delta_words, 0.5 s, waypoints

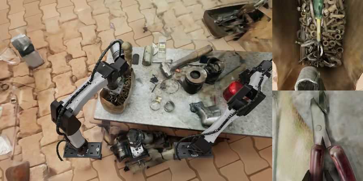R 712 933 571, 19 87 46, 59 27 -76, 19. L -125 787 412, -6 98 19, 93 12 -34, 9. Camera 951, 0 89 46, 100 0 0

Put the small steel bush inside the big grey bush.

R right 0 close 19 L right 3 up 18 away 1 tipaway 3 tipright 1 close 9
